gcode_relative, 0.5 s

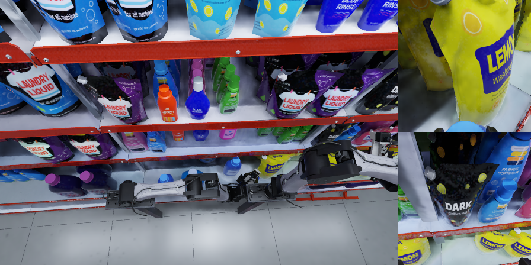R 101 -598 228, 81 -14 -57, -11 -99 8, 92. L 123 -302 -159, 63 -71 -31, -74 -67 3, 33. Camera -164 21 941, 46 -3 -89, -5 -100 0

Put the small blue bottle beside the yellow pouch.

T1 G91 G1 X0.0 Y0.0 Z0.0 A0.0 B0.0 C0.0 S92.0
T2 G91 G1 X-0.7 Y4.9 Z-22.7 A1.8 B0.1 C-0.4 S60.0
